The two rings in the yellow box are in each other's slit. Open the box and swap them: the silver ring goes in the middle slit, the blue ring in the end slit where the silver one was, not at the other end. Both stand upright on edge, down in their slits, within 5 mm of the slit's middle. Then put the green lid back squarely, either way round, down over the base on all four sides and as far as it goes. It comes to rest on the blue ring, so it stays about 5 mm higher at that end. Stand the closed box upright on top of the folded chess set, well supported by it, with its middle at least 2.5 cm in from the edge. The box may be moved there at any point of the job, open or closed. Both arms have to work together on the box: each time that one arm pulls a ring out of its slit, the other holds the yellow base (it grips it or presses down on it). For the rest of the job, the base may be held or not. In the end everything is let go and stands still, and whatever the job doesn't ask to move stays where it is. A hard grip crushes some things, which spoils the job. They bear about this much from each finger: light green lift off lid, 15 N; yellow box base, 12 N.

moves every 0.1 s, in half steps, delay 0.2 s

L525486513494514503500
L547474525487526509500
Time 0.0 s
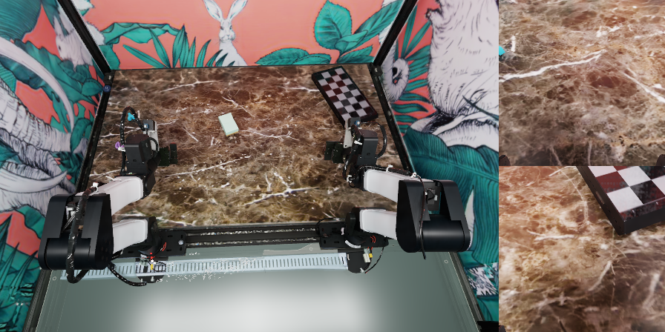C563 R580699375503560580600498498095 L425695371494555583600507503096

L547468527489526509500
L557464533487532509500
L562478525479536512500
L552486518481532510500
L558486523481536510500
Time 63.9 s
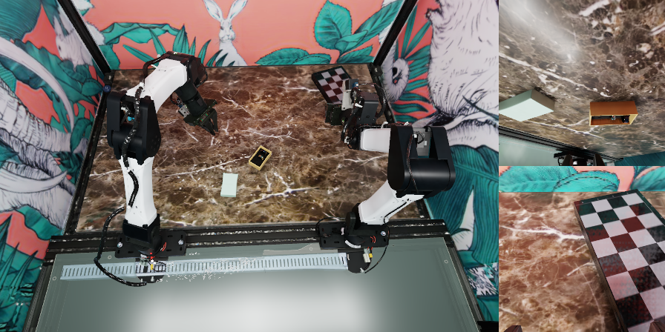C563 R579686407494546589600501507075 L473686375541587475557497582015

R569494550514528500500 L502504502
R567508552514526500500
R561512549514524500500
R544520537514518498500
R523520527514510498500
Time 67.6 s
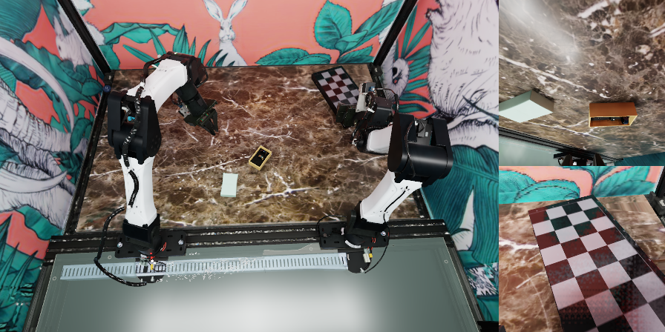C563 R591689408501541591600501499095 L473687376541587474557497582015

R405486435500454498500
R405486435500454498500
R405490433500454498500
R407494431500454498500
R407498429498454498500
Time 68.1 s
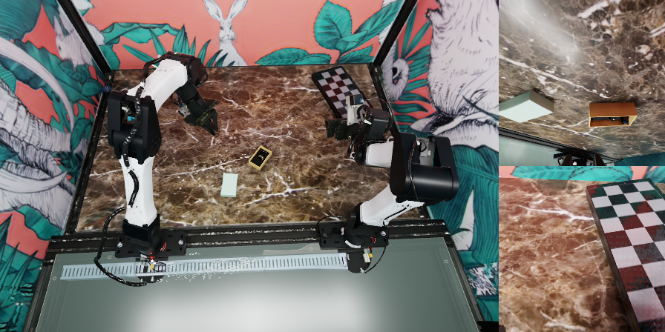C563 R577690395481543588598501521095 L473687376541587474557497582015

R407498429498454500500
R405502433498456500500
R405506435498456500500
R405512435498458500500
R431508452498468498500
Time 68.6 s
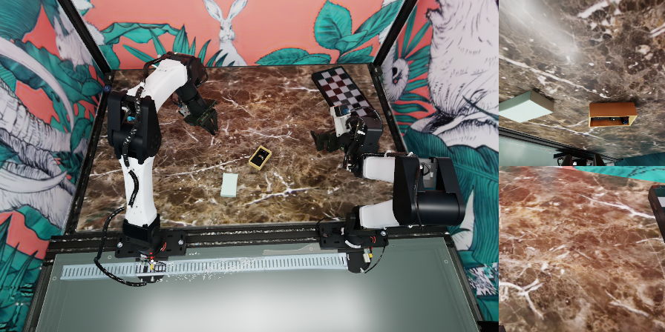C563 R562689384461543581590501543095 L473687376541587474557497582015

R431504454500470498500
R427502453502468498500
R414506444502464500500
R438504457502472500500
R438498461506474501500
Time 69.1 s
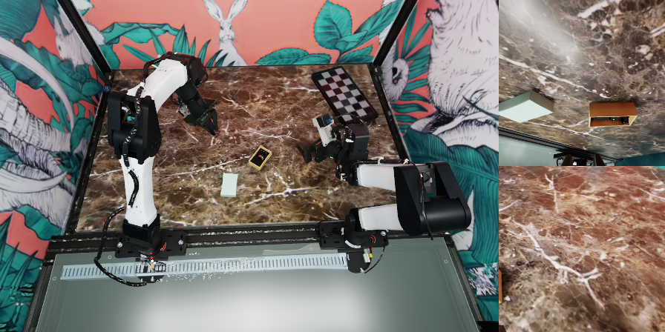C563 R546692374444545570579502561095 L473687376541587474557497582015

R432496460506472501500
R421500451504468500500
R442502463504476500500
R453502469504480500500
R459502473504484500500
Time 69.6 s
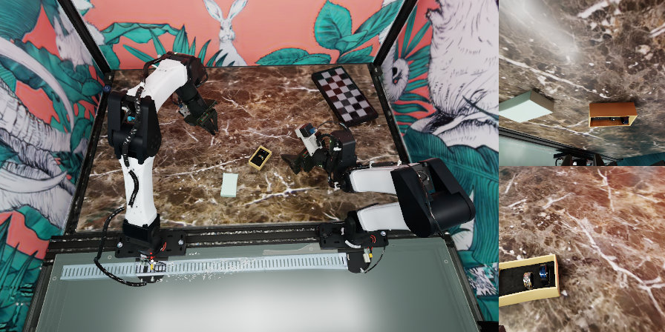C563 R534693367434544561568502573095 L473687376541587474557497582015

R457500473502484500500
R462498478502486500500
R470498481502488500500
R476496485502490502500
R475494487502490502500
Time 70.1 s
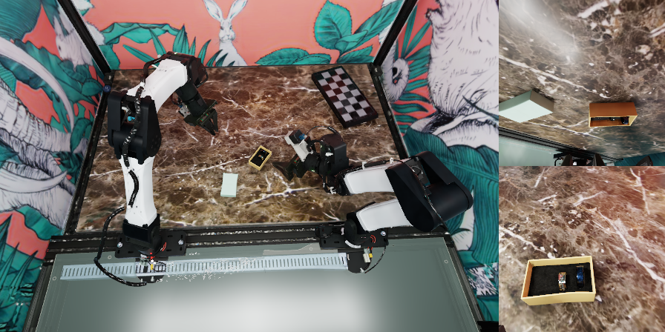C563 R527695362428545554561501580095 L473687376541587474557497582015

R477494487502490502500
R475494487502490502500
R475492487504490502500
R479492492504492502500
R485490494504494502500
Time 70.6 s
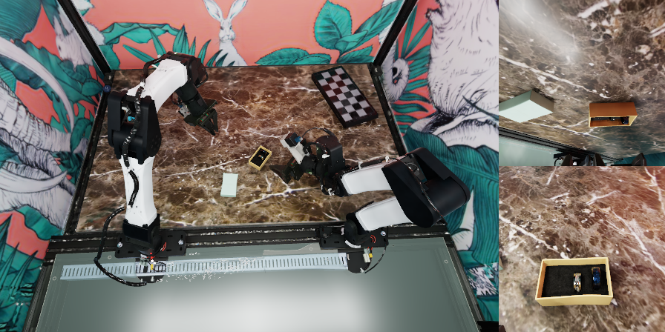C563 R523696359426545550557501582095 L473687376541587474557497582015

R490488497
R490488497
R490490497
R490490497
R492490497
R494490499
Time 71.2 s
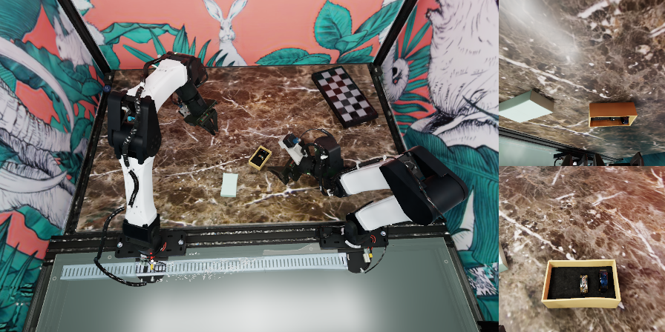C563 R522696359425545550556501583095 L473687376541587474557497582015

R496490500
R496490502
R496492500
R496496500
hold
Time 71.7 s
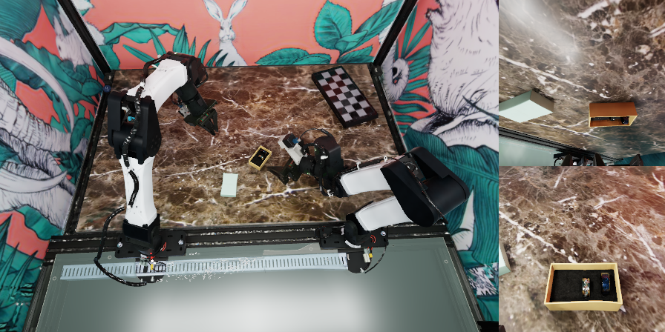C563 R522695359425543550555500583095 L473687376541587474557497582015

hold
hold
hold
hold
R490506515508504505500
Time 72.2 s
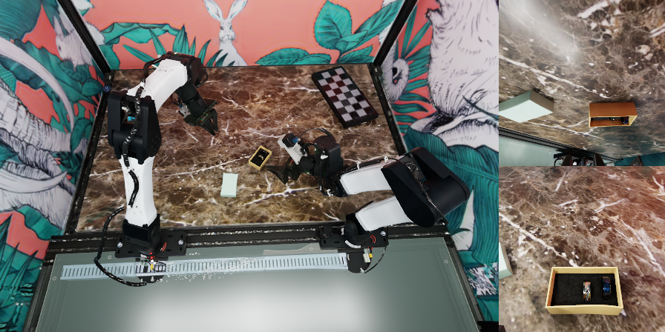C563 R521694359424543549555500584095 L473687376541587474557497582015

R478506532517510512500
R474532533513512510500
R478536532509512507500
R485522528511512507500
R482508530511510505500
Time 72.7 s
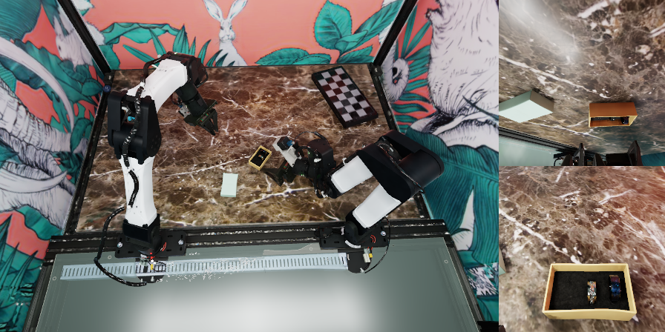C563 R518702360424544549555501584095 L473687376541587474557497582015

R483506528508508505500
R485508524504508502500
R490514519502506500500
R495518511500506498500
R497518512498506498500
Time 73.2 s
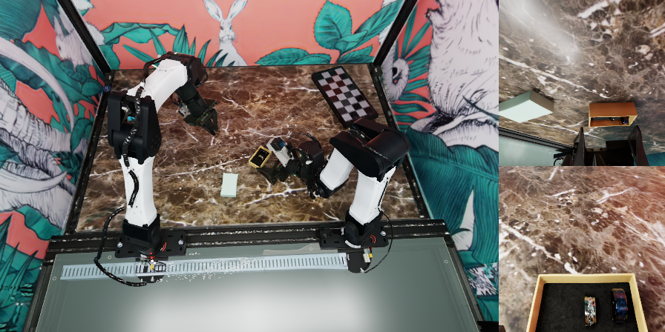C563 R514706363425542551556500583095 L473687376541587474557497582015

R497516512
R495516511
R495520509498504498500
R499518508
R503512506
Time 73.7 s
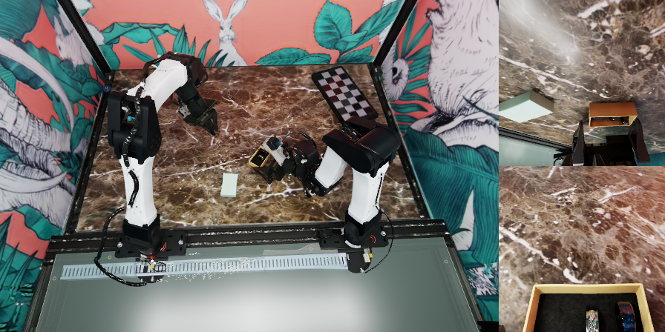C563 R511708365425543550556501583095 L473687376541587474557497582015

R506510505
R508508503
R508508503
R508508503
R506508503
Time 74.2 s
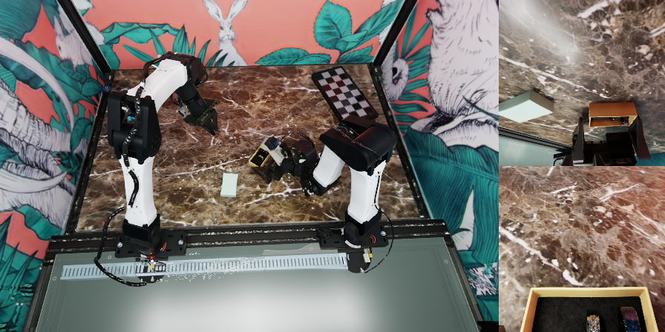C563 R510709365425543550556501583095 L473687376541587474557497582015

R506506501
R504502500
R504502498
R502502496
R502504496
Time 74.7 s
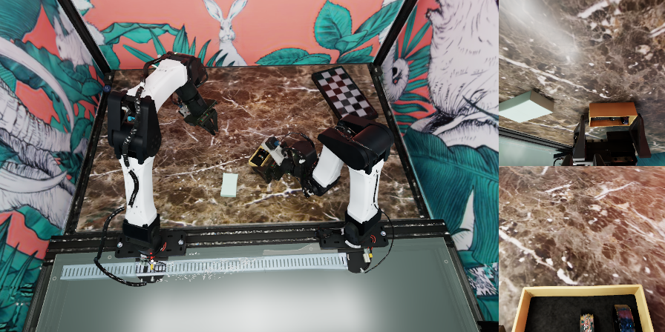C563 R511709366426543552557500582095 L473687376541587474557497582015

R502504496
R500502496
hold
hold
hold
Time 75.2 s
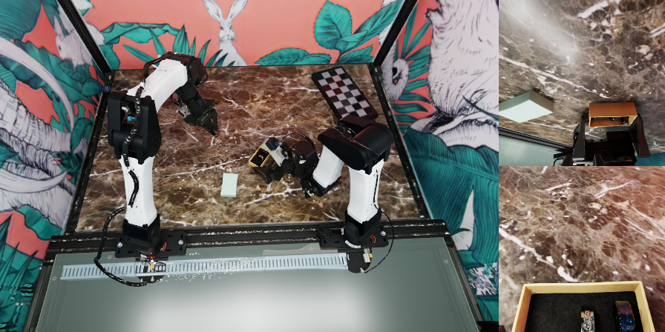C563 R511710366426543551557501582095 L473687376541587474557497582015

hold
R500500500500500500478
R500500500500500500478
R500498500500500500487
hold
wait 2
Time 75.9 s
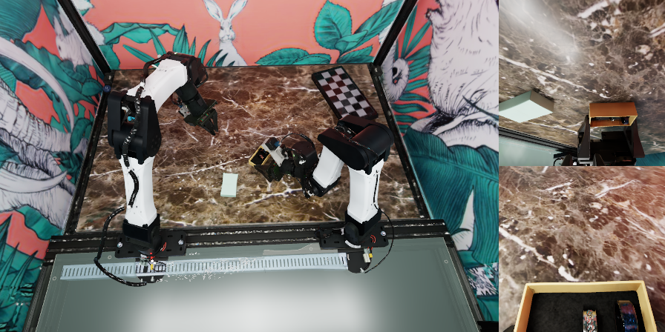C563 R511710365426543551557501582076 L473687376541587474557497582015

R500496500
R500496500
R505496494494500495500
R507496491489500491500
R507480489489500491500
R507470491491500493500
R500446500498500498500
R495426508506500503500
R493444511506500503500
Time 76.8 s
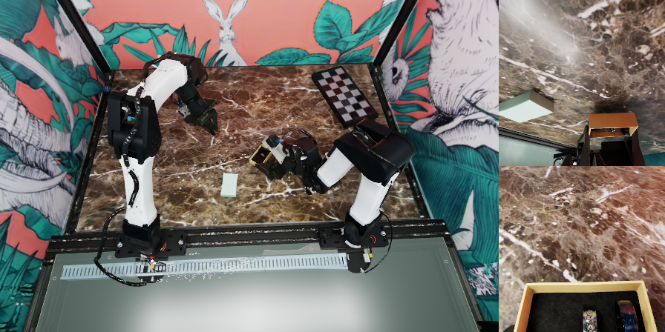C563 R512704364427546550557501582076 L473687376541587474557497582015

R493468511
R495496506
R498502504
R495496508
R495492508
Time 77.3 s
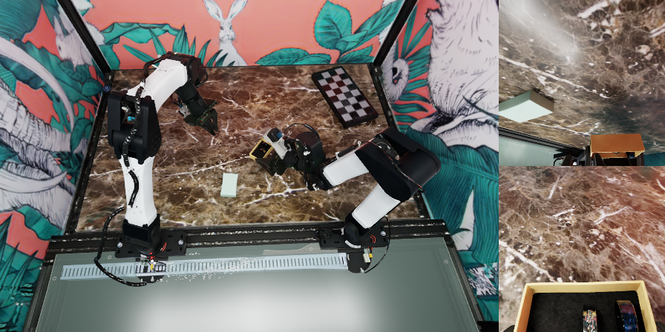C563 R512697365427544551558501582076 L473687376541587474557497582015

R495490509
R495492508
R498494504
hold
hold
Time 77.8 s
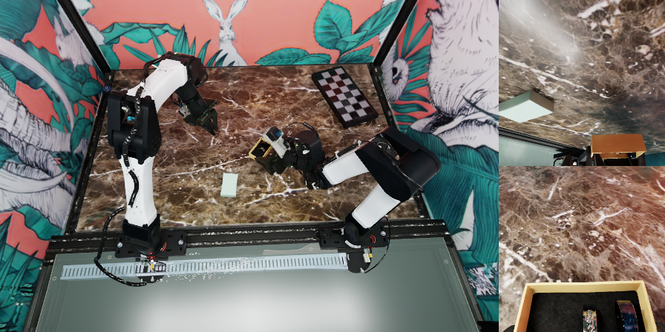C563 R511696365426544551558501582076 L473687376541587474557497582015

hold
R527492511496510498500
R556486522491518493500
R566482526489522493500
R580464541492528495500
R583458548494532497500
R587462552496534500500
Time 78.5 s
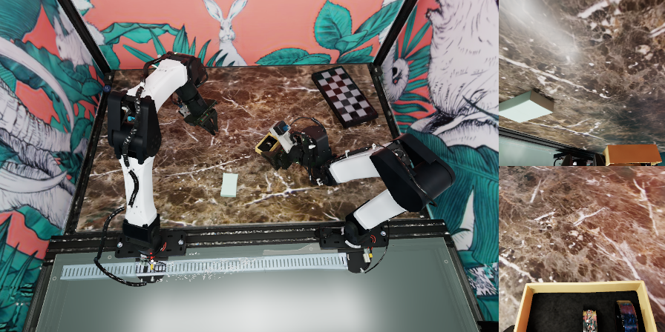C563 R519691370432546558565501576076 L473687376541587474557497582015

R581466549498532500500
R575476545498530500500
R575482545498530500500
R577480549500532502500
R575478549502532502500
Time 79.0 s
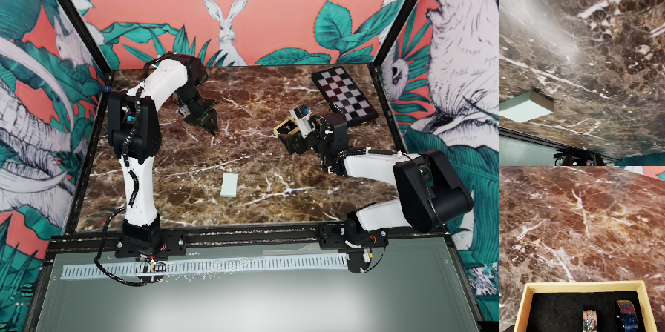C563 R535684381446545571580500560076 L473687376541587474557497582015

R577478551502532504500
R577480551504532504500
R579482551502532504500
R579494551502532504500
R581498553502534502500
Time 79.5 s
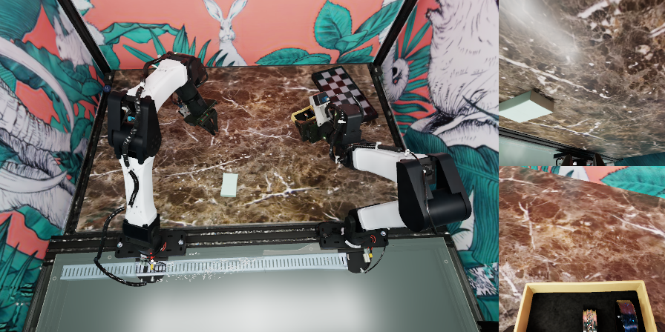C563 R549681389460544580589499545076 L473687376541587474557497582015

R579500553502534502500
R581496553504534502500
R582492556508534503500
R583494554508534503500
R583496554506534503500
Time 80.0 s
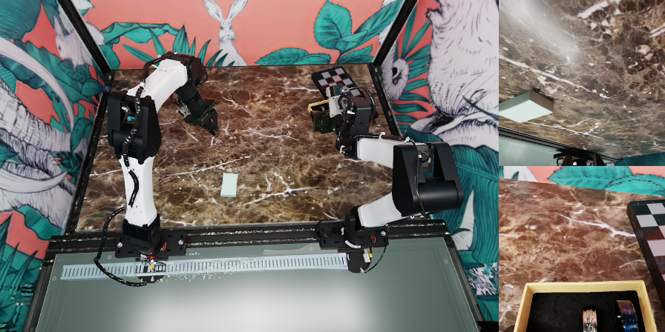C563 R564682399477545586597499526076 L473687376541587474557497582015

R584496554506536503500
R584494554508536503500
R586494554508536503500
R586494554510534503500
R584490554512534503500
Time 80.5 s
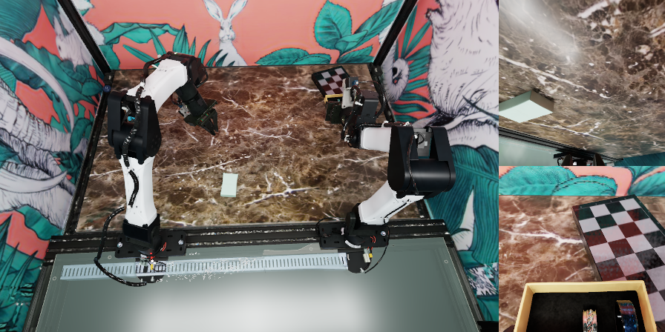C563 R579684408495545589600499506076 L473687376541587474557497582015

R575508551514530502500
R565528548514526502500
R545526533512518501500
R530530519510512503500
R517518514512506501500
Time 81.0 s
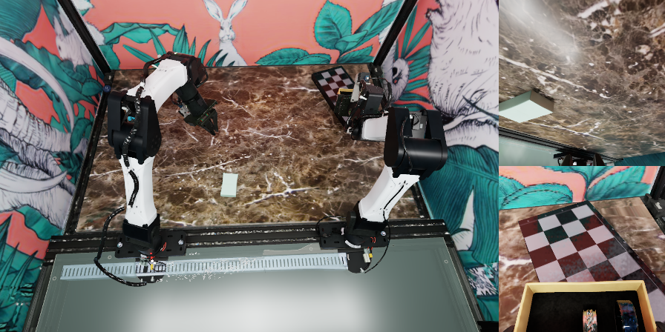C563 R592690417510544589599499489076 L473687376541587474557497582015

R511524509512504501500
R509526505508504503500
R508526499504504502500
R509524493
R509528491500504502500
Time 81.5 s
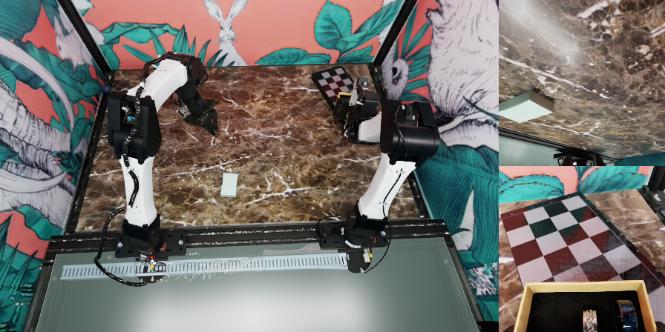C563 R593696420512542590599499487076 L473687376541587474557497582015

R507532489
R508532487496504504500
R508530487496504504500
R508530487496504504500
R508530487496504504500
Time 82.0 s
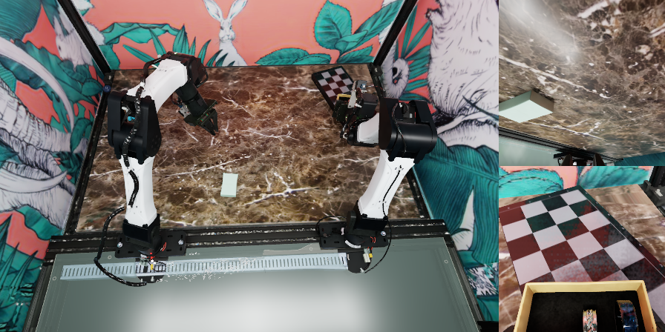C563 R593699420512542590599499487076 L473687376541587474557497582015

R508526487
R507520489
R507518489
R507516489
R507516489
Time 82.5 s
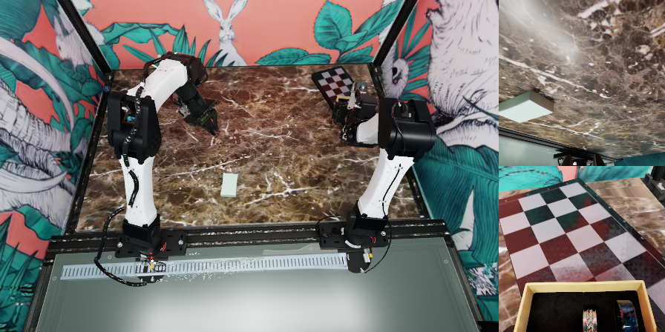C563 R593700420512543589599499487076 L473687376541587474557497582015

R507514491
R507508495
R504502498
hold
hold
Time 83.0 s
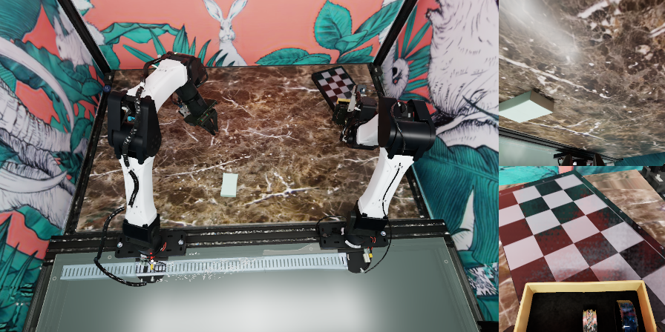C563 R594702418513544589599500486076 L473687376541587474557497582015

hold
hold
hold
R500504500500500500522 L477498503
R500506500500500500522 L453494507
R500504500500500500513 L434492511
